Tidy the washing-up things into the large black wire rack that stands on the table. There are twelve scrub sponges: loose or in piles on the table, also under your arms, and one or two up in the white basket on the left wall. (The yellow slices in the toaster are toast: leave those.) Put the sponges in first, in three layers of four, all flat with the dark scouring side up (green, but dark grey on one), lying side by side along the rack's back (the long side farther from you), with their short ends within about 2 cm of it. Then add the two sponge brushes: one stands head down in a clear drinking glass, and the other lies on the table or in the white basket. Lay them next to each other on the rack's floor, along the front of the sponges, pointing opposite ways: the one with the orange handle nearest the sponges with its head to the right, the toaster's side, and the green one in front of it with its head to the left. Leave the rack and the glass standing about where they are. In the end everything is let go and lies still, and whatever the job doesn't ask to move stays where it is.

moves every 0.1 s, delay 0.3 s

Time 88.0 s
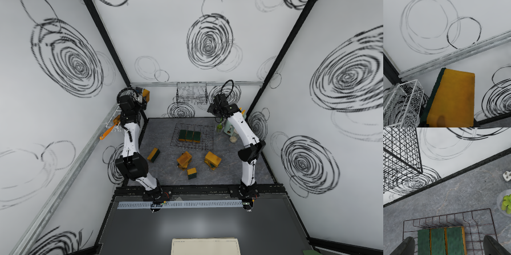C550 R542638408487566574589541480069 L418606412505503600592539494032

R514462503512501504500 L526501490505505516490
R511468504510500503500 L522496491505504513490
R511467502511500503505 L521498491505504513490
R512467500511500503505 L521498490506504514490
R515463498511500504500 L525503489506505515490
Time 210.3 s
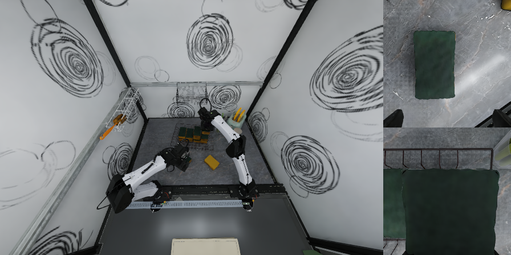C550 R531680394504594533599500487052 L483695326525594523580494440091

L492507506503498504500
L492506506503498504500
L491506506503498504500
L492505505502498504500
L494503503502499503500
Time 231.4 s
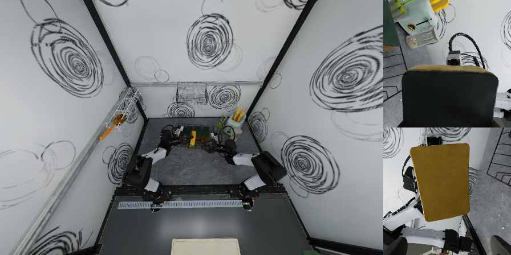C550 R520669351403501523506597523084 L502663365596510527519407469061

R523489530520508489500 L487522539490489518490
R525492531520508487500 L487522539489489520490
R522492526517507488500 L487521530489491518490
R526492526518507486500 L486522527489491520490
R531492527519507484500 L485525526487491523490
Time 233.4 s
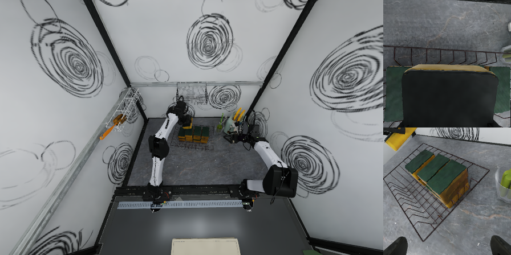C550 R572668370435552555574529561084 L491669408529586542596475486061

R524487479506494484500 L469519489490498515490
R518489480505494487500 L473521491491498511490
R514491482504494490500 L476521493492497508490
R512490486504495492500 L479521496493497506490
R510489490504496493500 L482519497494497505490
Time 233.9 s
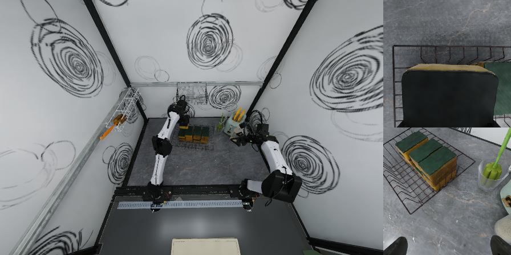C550 R580665362441561554573512567084 L485671408513591540599493484061

R509489492504497494500 L483517498495497503490
R509488493504498494500 L483516499495496503490
R509489494504499494500 L483514499495496502490
R509489494504499495500 L483511501496496502490
R508489497504499496500 L483511500496496501490
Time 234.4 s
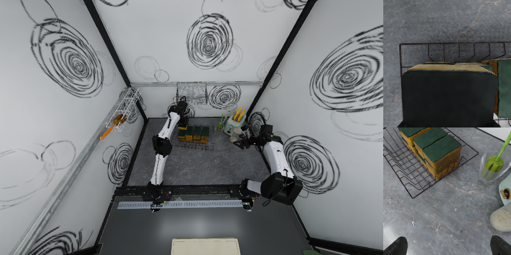C550 R583664357443564551570506571084 L483675408507592538598499483061

R507490500504500497500 L484511500496495501490
R506491502504500498500 L484511499496495500490
R505492502503501498500 L484511497495495500490
R505491503503501498500 L484512496494495500490
R505491503503501498500 L484509496495495500490
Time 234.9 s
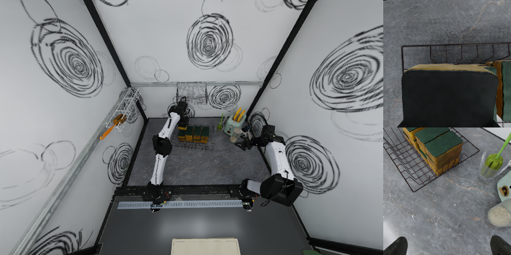C550 R584663355444566550569503573084 L482675409506591540598501482061

R505492503503501499500 L486508495495496500490
R503496502 L492507494495497500490
L498501495497498499490
L502499496
L503498498
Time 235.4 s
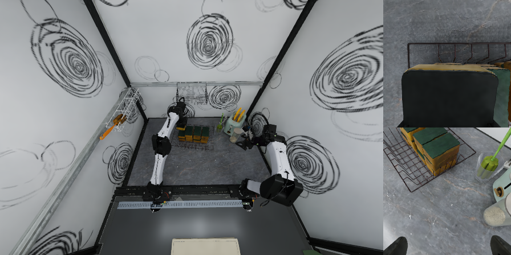C550 R585662355445566552569501572084 L478678409504593538599502485061

L503498500
L503498500
L502499501
L502500500
L502500500
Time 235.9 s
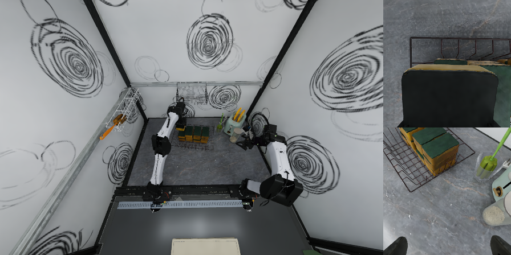C550 R585662355445566552569501572084 L477678408504593536599501487061

L502501500
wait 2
L500509501
L500516502
L500527502499501500490
L500525504
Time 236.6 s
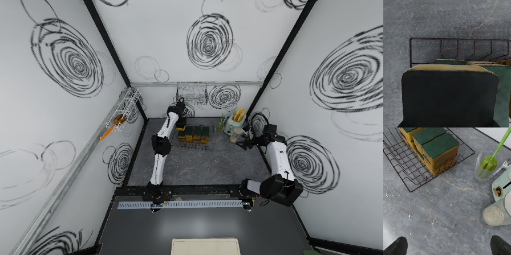C550 R585662355445566552569500572084 L477678408504593536599501487061

L502519506505501498490
L502513508508501498490
L502502510510501497490
L502497511510501497490
L502494509509501498490
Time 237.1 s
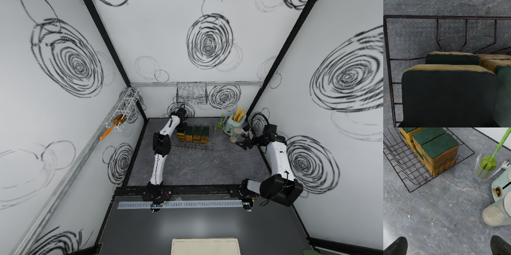C550 R585661356446566552569500572084 L477696406502596527599502487061

L501496508507501498490
L501496506506501499490
L500497506505501499490
L500496504505501499490
L500496504504501499490
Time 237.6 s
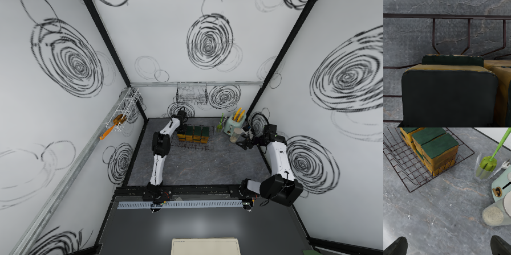C550 R585661356446566552569500572084 L478700407503595531599501487061

L500494503504501499514
L500493503503501500513
L499493502503501500511
L499492501
L499484500
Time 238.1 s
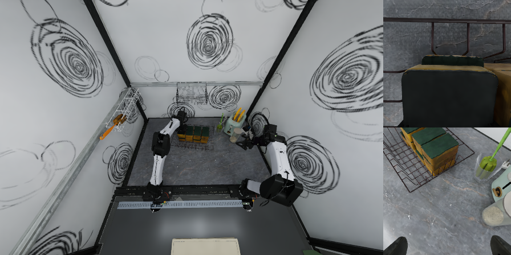C550 R585661356446566552569500572084 L478701408504594533599501487072

L499476499
L498461497
L498449496
L485440491504500505491
L472438486505500511491
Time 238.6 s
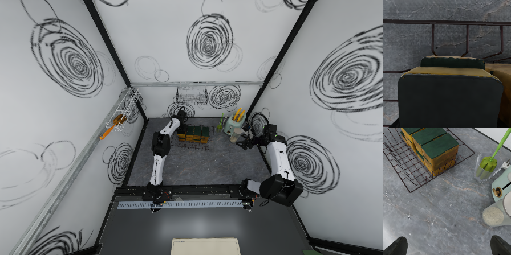C550 R585661356445565552569500572084 L478698409504594533599500487072

L458440478506499518485
L447435477508498523489
L440432477509497526486
L451449483507497520492
L451452482506497521500
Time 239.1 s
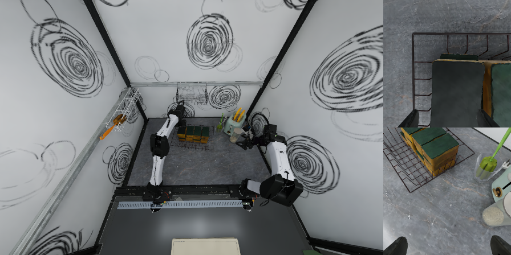C550 R585661356445565552569500572084 L472679406495592539599511487054

L449452478506497523500
L443443473506496526500
L453451477506497520500
L452450474505496522500
L450451472504496524500
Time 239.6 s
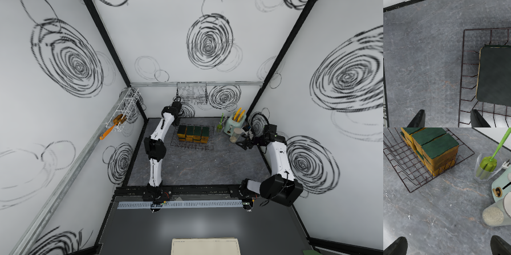C550 R585661356445565552569500572084 L457663400473585545594534492047

L445448465503495527500
L442442460503494528500
L454454467502495522500
L456456465501494522500
L455457463500493524500
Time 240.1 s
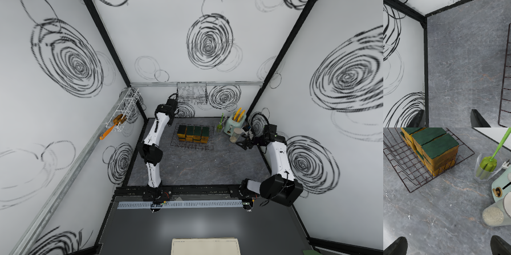C550 R585661356445565552569500572084 L444649393454575548585553497047

L450451456499492526500
L447445449499491528500
L459456459499493522500
L461458457498493523500
L461459455496492524500
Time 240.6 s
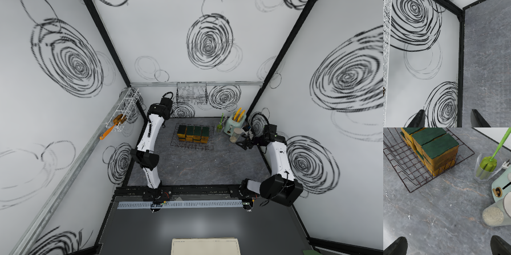C550 R585661356445565552569500572084 L430634382435561546570572503047

L457456447494490526500
L455450440494489528500
L459454440492489526500
L464461444491490524500
L469469453490490521500
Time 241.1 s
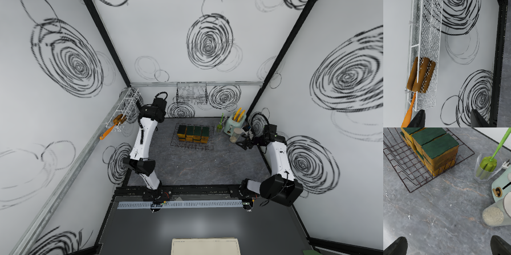C550 R585661356445565552569500572084 L416618366418542539548588507047

L477478465491492516500
L480490473487494512500
L481499477484496508500
L481504477483496506500
L486500481488497505500
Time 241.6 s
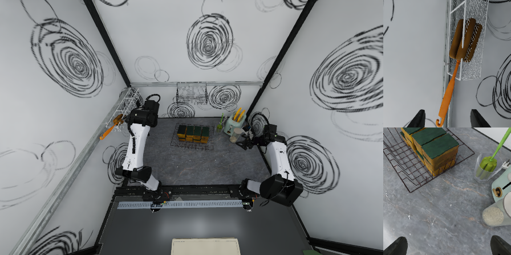C550 R585661356445565552569500572084 L407609353408529528530595502047

L489500483490498504500
L491501484491499503500
L490503484490499502500
L491502484492499501500
L491502486493499501500
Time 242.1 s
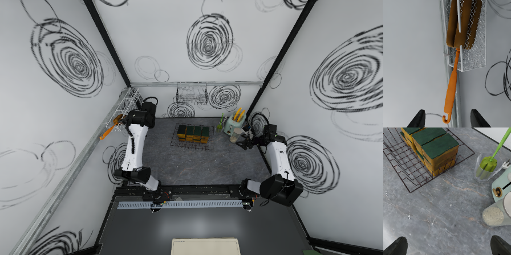C550 R585661356445565552569500572084 L403611350407529522527595488047

L492503486493499501500
L492502487493499501500
L494500489496499501500
L495498491
L497498491
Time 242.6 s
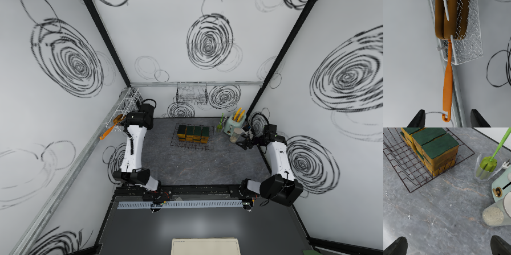C550 R585661356445565552569500572084 L400614347407531517527593477047

L497497491
L497497491
L497497491
L497496492
L498497495
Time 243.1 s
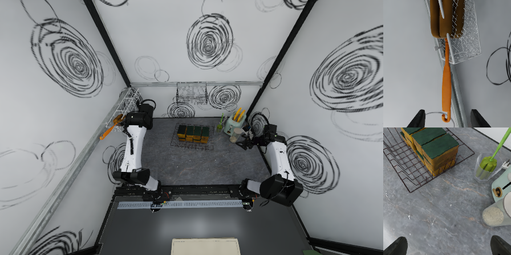C550 R585661356445565552569500572084 L400614347407532517527593475047

L498498498
hold
hold
hold
hold
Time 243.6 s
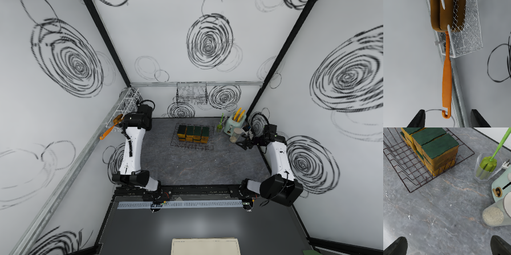C550 R585661356445565552569500572084 L399614344407532516527593476047

L492502502501499501500
L484505503501498501500
L474507504501498501500
L470506508503499501500
L470506512504502500500
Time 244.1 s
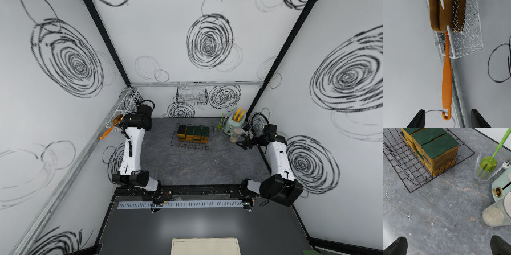C550 R585661356445565552569500572084 L397615344406531515527593475047

L473504517504504499500
L479502519505505499500
L483501519505506499500
L488501517504506499500
L491500514504506499500
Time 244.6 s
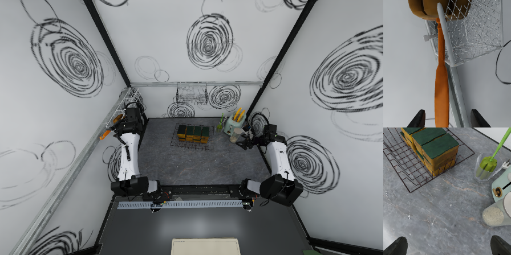C550 R585661356445565552569500572084 L384619343405529508527593476047

L495498512504505499500
L497498510504505499500
L499498508504504499460
L499499507504504499460
L499499507504503499473
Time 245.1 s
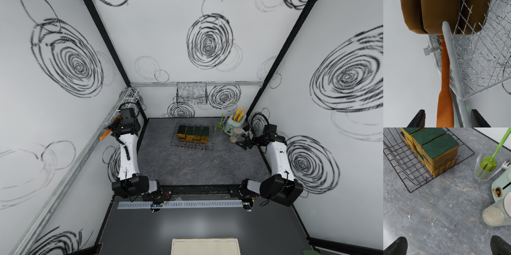C550 R585661356445565552569500572084 L379620346405529510526593475047

L499500507503503498493
L501500507503503498494
L502499507503503498494
L501499507503503498494
L501500507503503498494
